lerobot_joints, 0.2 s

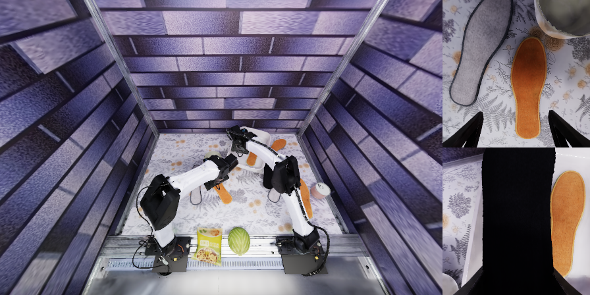R joints 31 138 126 -55 19 41, 508 -68 93, 49 -10 -86, -24 -97 -2, 62. L joints -44 105 81 -64 -16 -76, 281 98 96, 24 18 -95, 53 -85 -3, 83. Camera -56 59 798, 64 0 -77, -1 -100 0
{"right_j1.pos": 31.0, "right_j2.pos": 137.5, "right_j3.pos": 125.8, "right_j4.pos": -55.2, "right_j5.pos": 19.3, "right_j6.pos": 40.9, "right_grip.pos": 66, "left_j1.pos": -44.3, "left_j2.pos": 104.7, "left_j3.pos": 80.6, "left_j4.pos": -64.3, "left_j5.pos": -15.9, "left_j6.pos": -76.0, "left_grip.pos": 88}

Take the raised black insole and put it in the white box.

{"right_j1.pos": 30.7, "right_j2.pos": 139.5, "right_j3.pos": 119.2, "right_j4.pos": -48.8, "right_j5.pos": 20.8, "right_j6.pos": 41.6, "right_grip.pos": 62, "left_j1.pos": -58.7, "left_j2.pos": 108.6, "left_j3.pos": 76.3, "left_j4.pos": -58.8, "left_j5.pos": -29.8, "left_j6.pos": -91.3, "left_grip.pos": 87}
